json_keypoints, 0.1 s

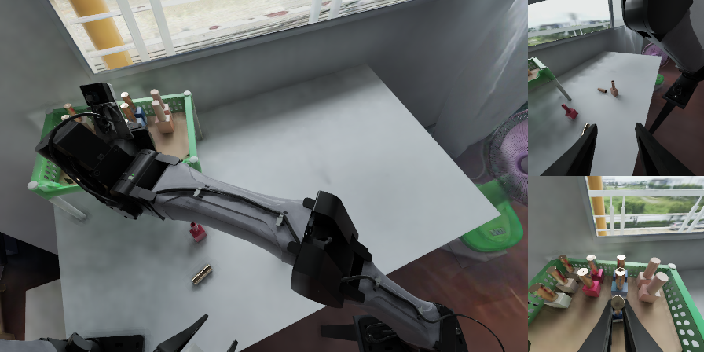R 384 229 201, 90 24 -38, 25 -97 0, 14. L 25 55 165, 73 -61 -30, -66 -75 -8, 53. Camera 32 -2 622, 48 -6 -87, -7 -100 3
{"right": {"points": [276.2, 200.7, 246.4, 379.4, 245.2, 201.2, 387.9, 212.6, 201.1]}, "left": {"points": [-63.3, 128.5, 200.8, 0.8, 28.0, 161.7, 48.7, 82.8, 167.7]}}

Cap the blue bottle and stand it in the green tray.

{"right": {"points": [276.2, 201.8, 243.5, 376.2, 257.5, 197.5, 390.9, 201.9, 198.0]}, "left": {"points": [-62.6, 123.9, 197.9, 2.8, 24.1, 158.7, 50.5, 80.4, 164.8]}}
